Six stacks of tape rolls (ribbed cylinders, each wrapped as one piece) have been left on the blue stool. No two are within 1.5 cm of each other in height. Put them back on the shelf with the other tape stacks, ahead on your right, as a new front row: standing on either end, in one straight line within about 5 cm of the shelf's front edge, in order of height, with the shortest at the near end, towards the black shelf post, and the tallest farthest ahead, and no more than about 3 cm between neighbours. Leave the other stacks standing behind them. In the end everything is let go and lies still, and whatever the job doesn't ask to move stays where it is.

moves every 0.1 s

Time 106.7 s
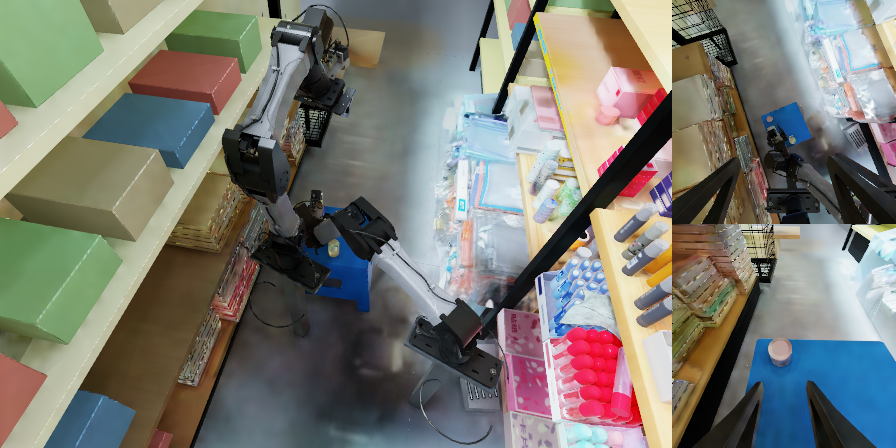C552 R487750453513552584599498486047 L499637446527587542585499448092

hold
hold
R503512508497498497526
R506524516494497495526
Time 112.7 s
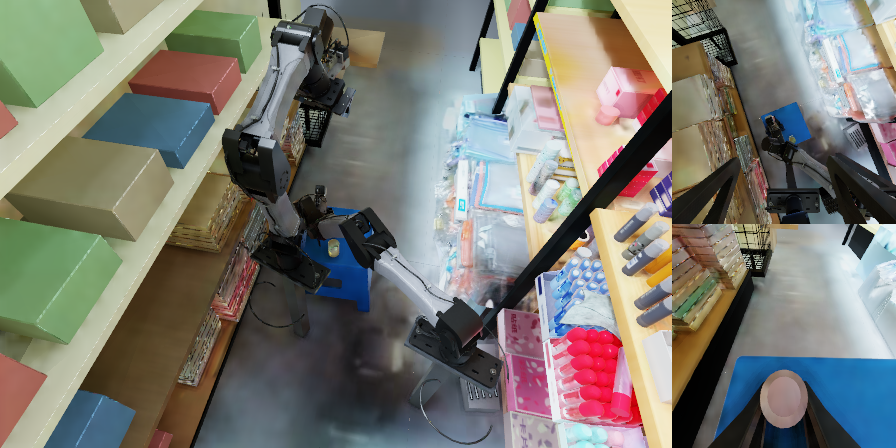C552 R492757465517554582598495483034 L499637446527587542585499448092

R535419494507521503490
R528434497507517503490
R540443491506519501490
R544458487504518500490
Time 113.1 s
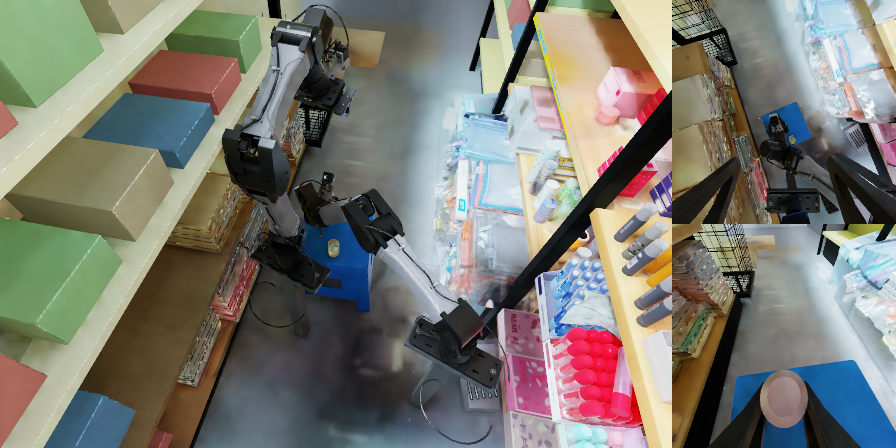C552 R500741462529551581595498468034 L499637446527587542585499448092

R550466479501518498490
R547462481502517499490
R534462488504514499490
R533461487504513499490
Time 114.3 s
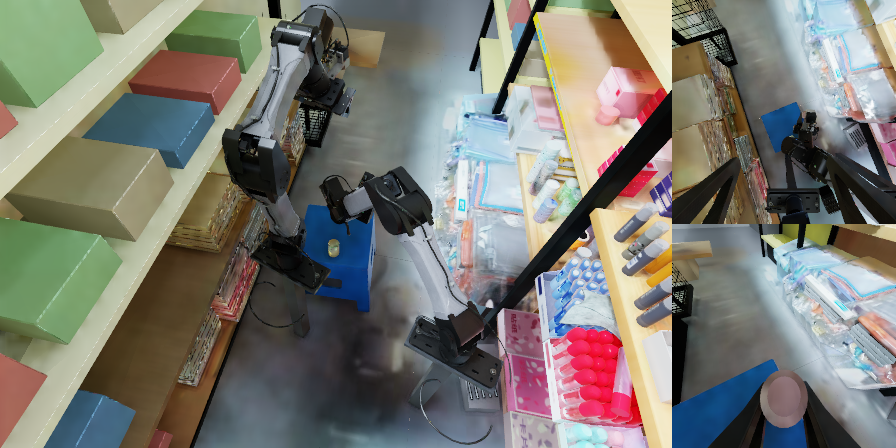C552 R532727446556551566578495438034 L499637446527587542585499448092

R540471478502513496490
R545470474501514495490
R538472479501512496490
R538472478501511496490
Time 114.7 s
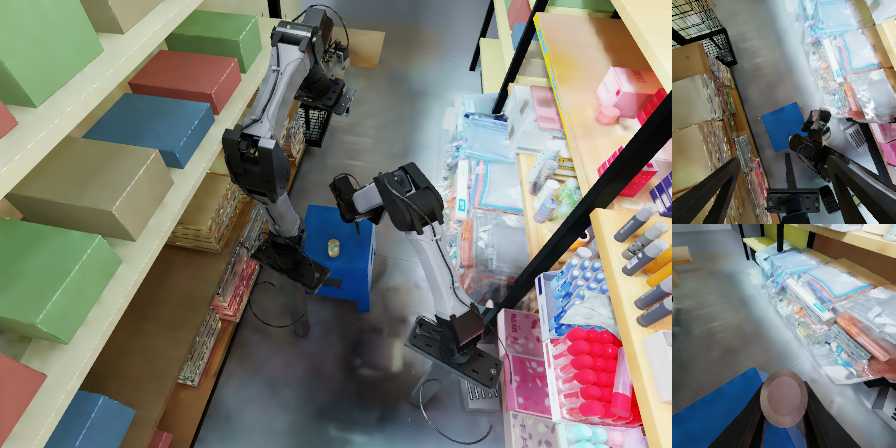C552 R542723441563551559571494430034 L499637446527587542585499448092

R540472476501512496490
R545471472500513495490
R537473478500511495490
R538473477500511495490
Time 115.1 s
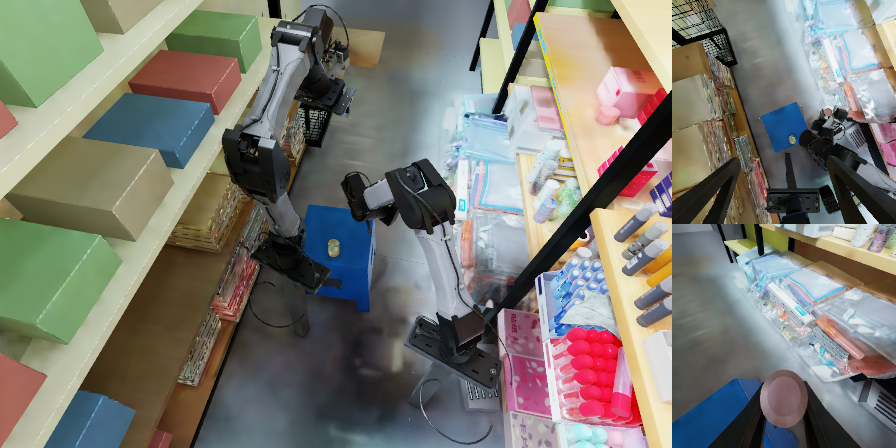C552 R552719436568550553564494423034 L499637446527587542585499448092

R539473475500511495490
R545473470499513494490
R537475476499511495490
R537474476499511495490
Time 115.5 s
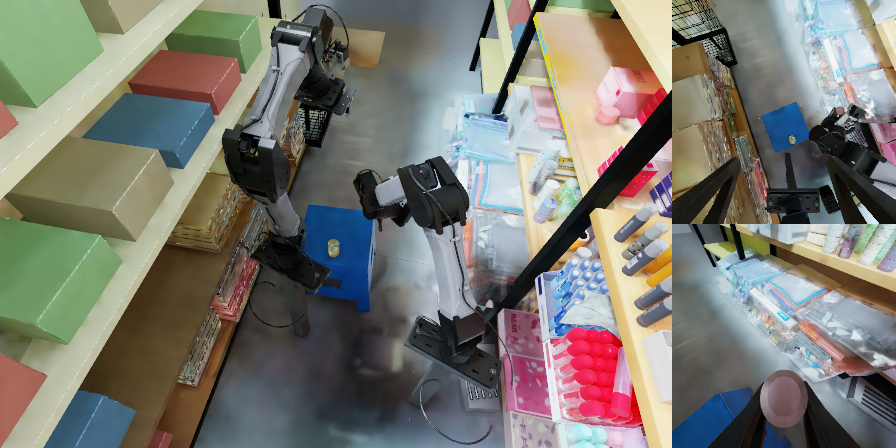C552 R563715431574550545555494417034 L499637446527587542585499448092

R539475473499511495490
R544473468498512494490
R536476474498510494490
R535475475498510494490
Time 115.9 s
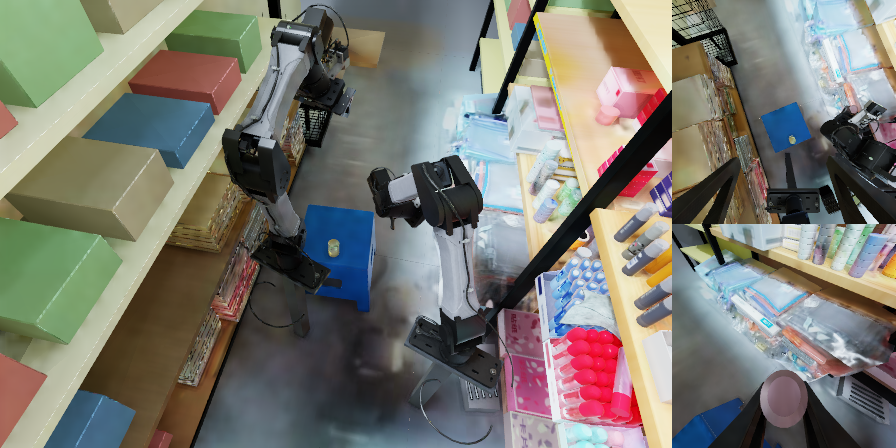C552 R573712426578550537546493412034 L499637446527587542585499448092

R537476473498510494490
R543474468497512494490
R536476473498510494490
R535476474498510495490
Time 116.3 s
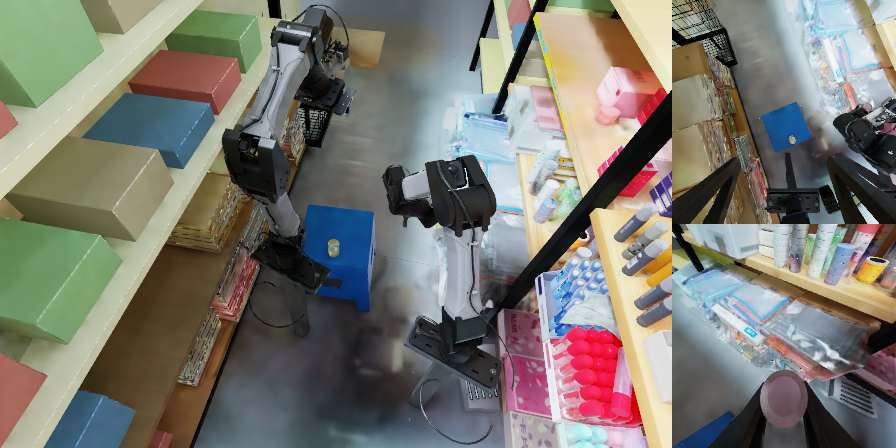C552 R583708421582550528536493407034 L499637446527587542585499448092

R536477471497510495490
R541476468496511495490
R546476466497513496490
R545478466497513498490
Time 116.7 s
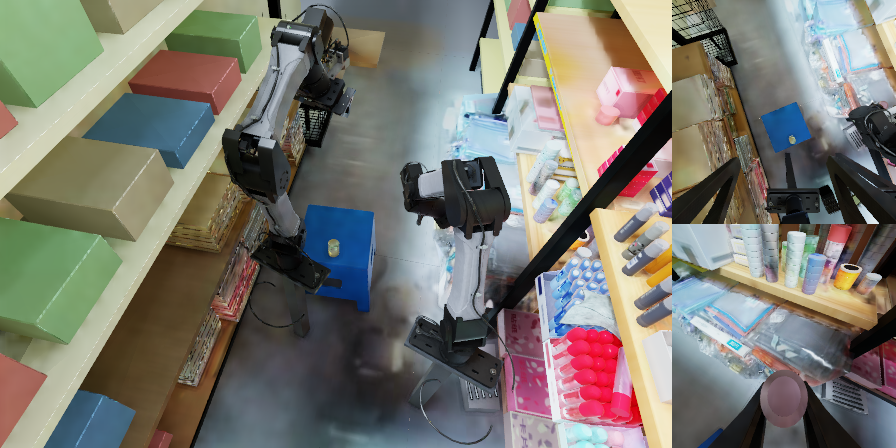C552 R595704416585550518525493404034 L499637446527587542585499448092

R540480467496512498490
R539482467495511499490
R538484467494511499490
R538485466493510500490
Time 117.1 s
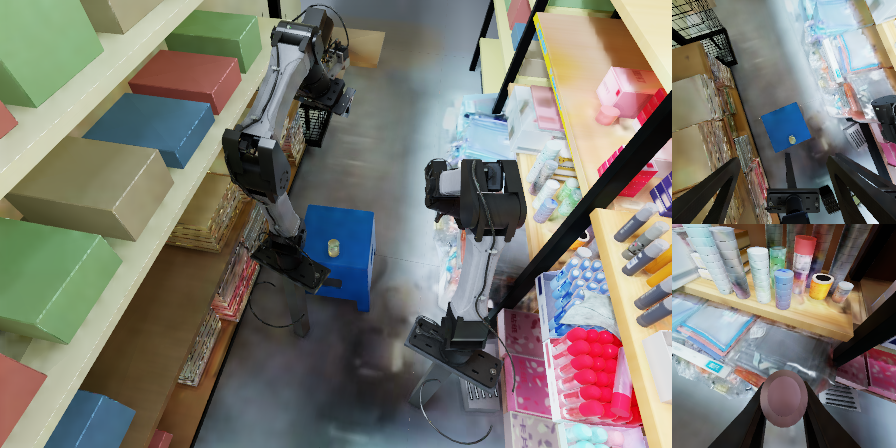C552 R609701409586550507511494401034 L499637446527587542585499448092

R539484469494511500490
R539483471496511500490
R539482474497511500490
R537489476496511500490
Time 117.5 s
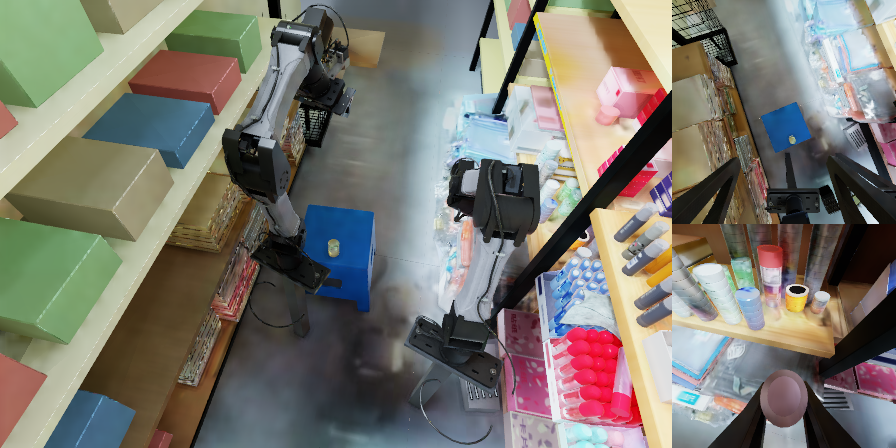C552 R622699402586550493496493400034 L499637446527587542585499448092

R536496478496511500490
R535502480496511500490
R524504485495508501490
R526507486496508500490
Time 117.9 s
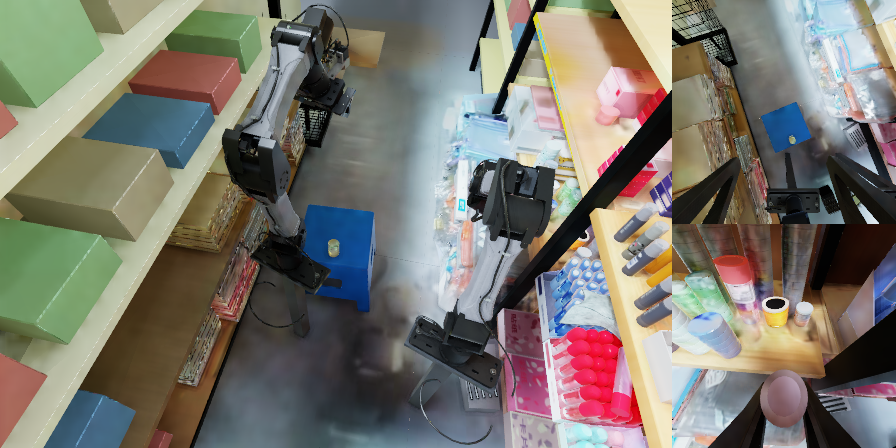C552 R634699396585550482483493402034 L499637446527587542585499448092

R530507485498510500490
R525504488499508500490
R526506488499508499490
R523508489499507499490
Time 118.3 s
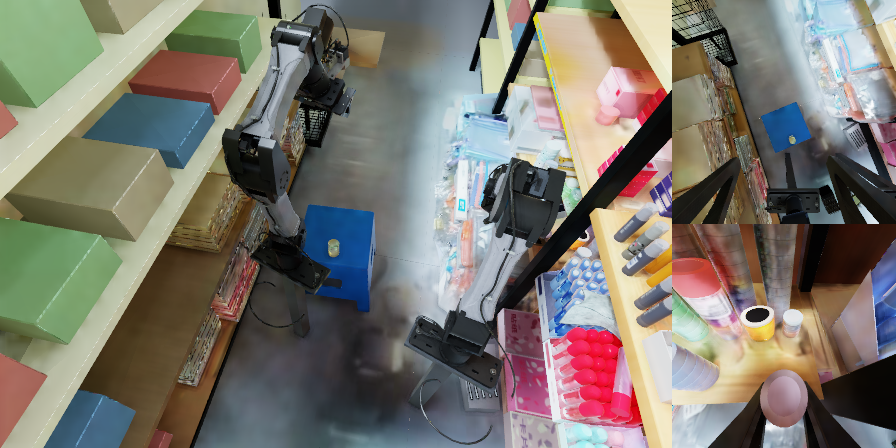C552 R642702391583550474473494404034 L499637446527587542585499448092

R521513492498506499490
R520515492498505499490
R513518490496504500490
R506518489495502500490
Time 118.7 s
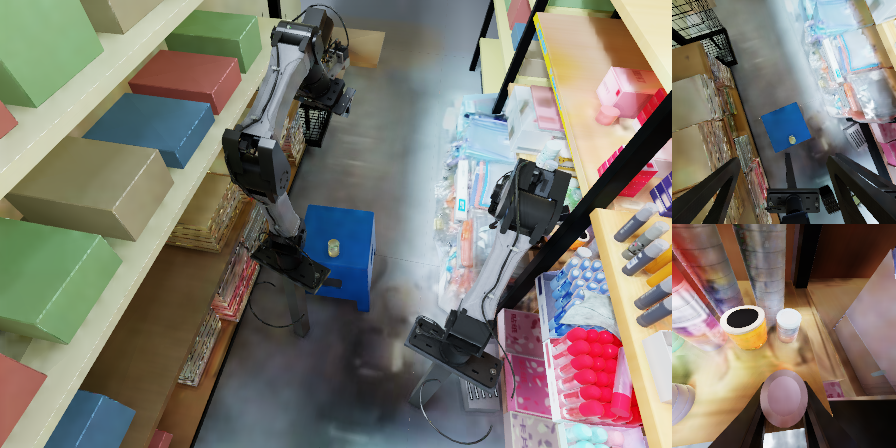C552 R647707388581550469468493406034 L499637446527587542585499448092

R502514491495501500490
R499511491494500500490
R498511489493500501490
R499504498499499501490
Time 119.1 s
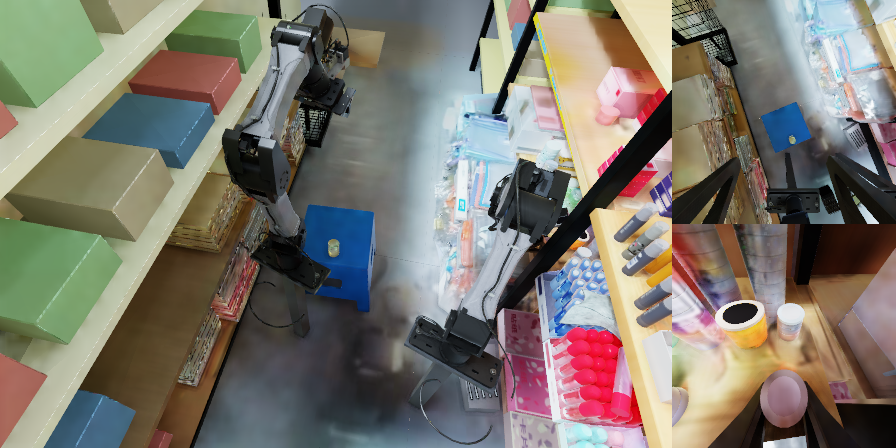C552 R648709389581550469467495406034 L499637446527587542585499448092

R500497508504498500490
R500497506504498500490
R499497504
R499497500
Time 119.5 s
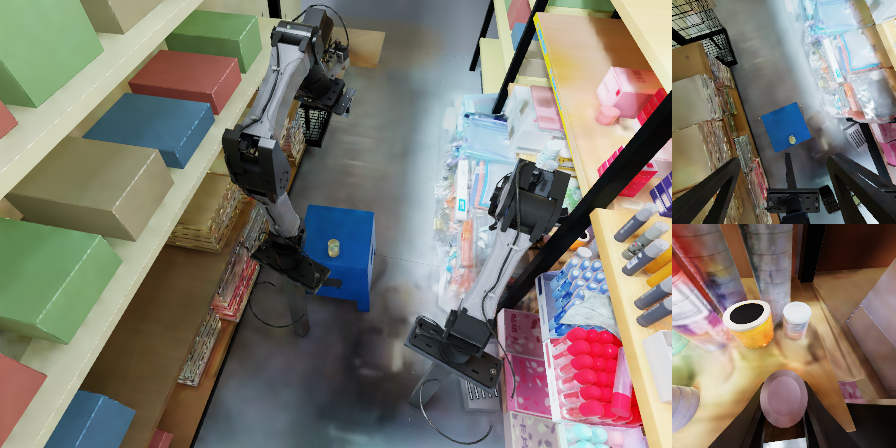C552 R648709391581551472468499405034 L499637446527587542585499448092

R498497499
R498496498
R498497497
R498497497
R497497497
R497497497
R497497497
R498497496
R498497496
R498497497
R497496497497499501529
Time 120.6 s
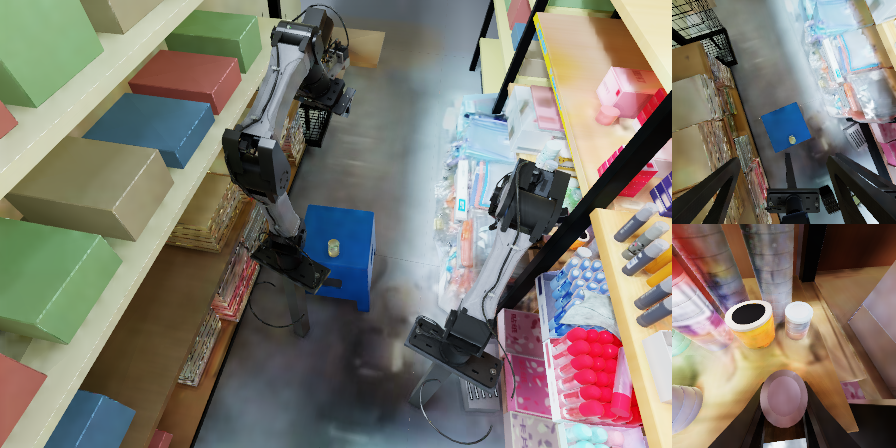C552 R649709391582551472468500405035 L499637446527587542585499448092

R497496497497499501529
R497496497498499501525
R498496497
R497488500500500499500
R495480503502501498500
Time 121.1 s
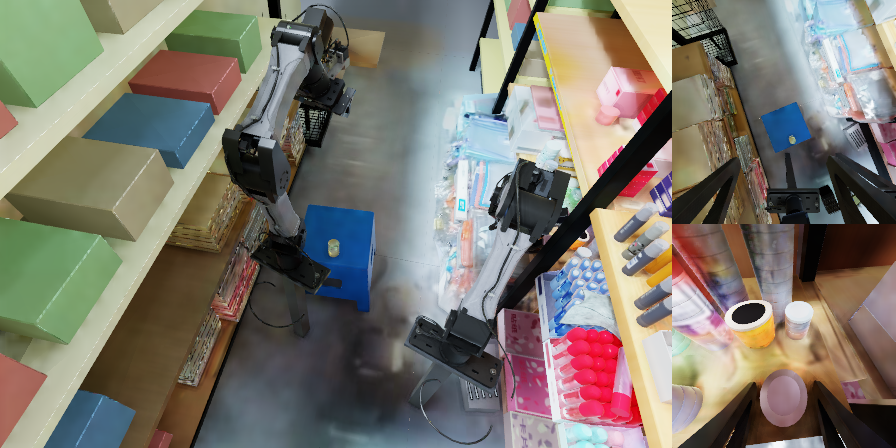C552 R649709391581551473468501405061 L499637446527587542585499448092

R492478503
R490476504
R482474503499499498500
R477471501497497499500
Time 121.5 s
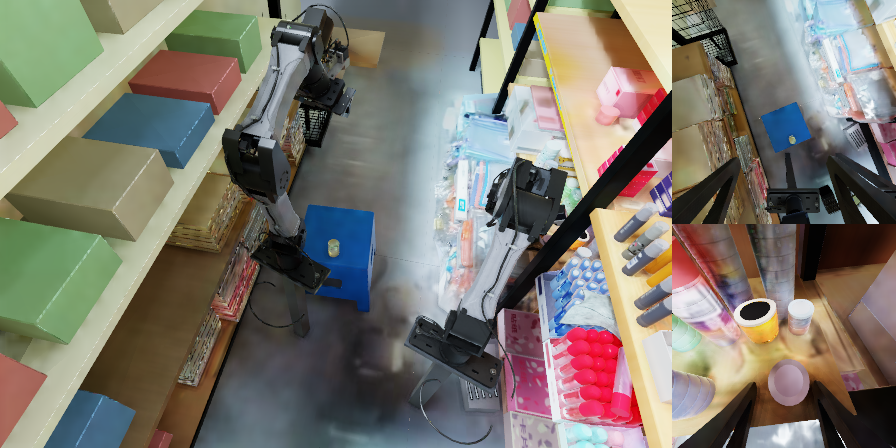C552 R645708393582552474468502405061 L499637446527587542585499448092

R468469503496492500500
R462468505495487500500
R467475500495488500500
R466483501497485500500
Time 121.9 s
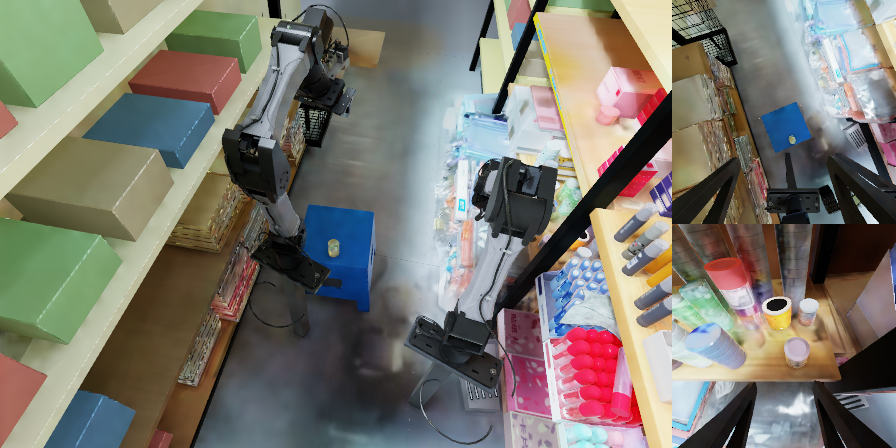C552 R635701398584551484480503402061 L499637446527587542585499448092

R465488506499483500500
R470490508501485500500
R466488513503482500500
R463490511503481499500
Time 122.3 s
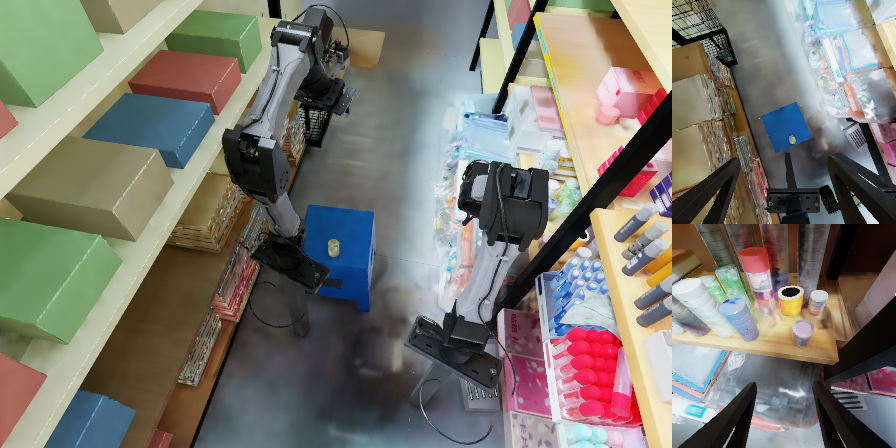C552 R625700400585552498496504400061 L499637446527587542585499448092

R466492506502482499500
R463494507502481499500
R462496507503481499500
R463497506502482499500
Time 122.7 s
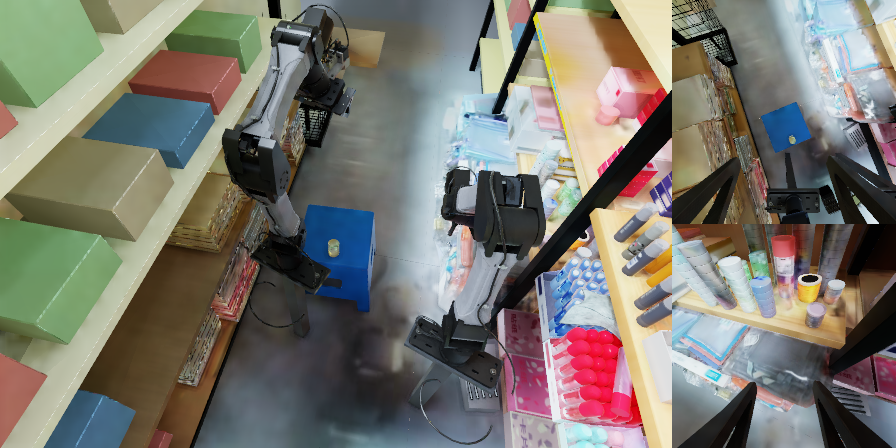C552 R613701402584552515515504401061 L499637446527587542585499448092

R461498507502481499500
R461499506503480499500
R463500504503482499500
R461501505503481499500
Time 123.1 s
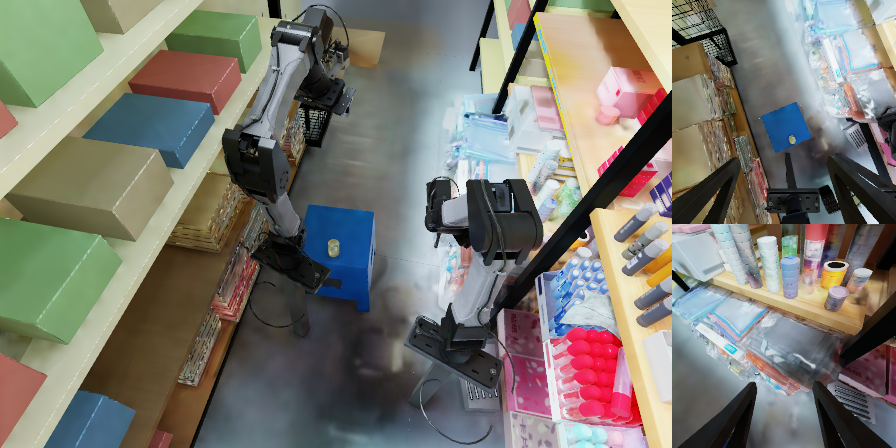C552 R600703403580551531534505406061 L499637446527587542585499448092

R460501507503481499500
R463501505503482500500
R464506504501482500500
R465511502500482499500
